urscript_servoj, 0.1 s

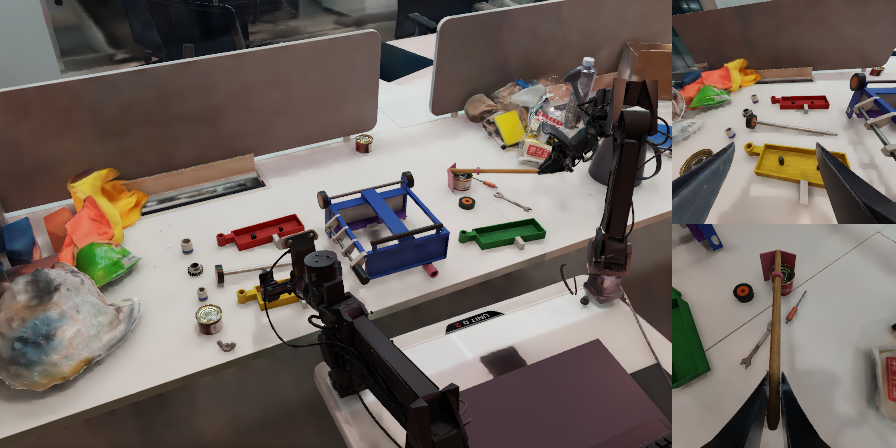R joints -35 110 83 -60 -41 -87, 366 -424 88, 38 51 -77, 79 -61 -2, 12. L joints 8 2 0 -10 0 4, 239 338 120, 96 13 -24, 12 -99 -6, 88. Camera -663 619 930, 73 -32 -60, -40 -92 0
servoj([-0.6023, 1.9260, 1.4486, -1.0440, -0.7231, -1.5152]) # right
rq_move(221) # right
servoj([0.1436, 0.0390, 0.0050, -0.1673, 0.0032, 0.0733]) # left
rq_move(0) # left

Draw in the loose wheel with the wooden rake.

servoj([-0.6031, 1.9280, 1.4525, -1.0514, -0.7267, -1.5177]) # right
rq_move(255) # right
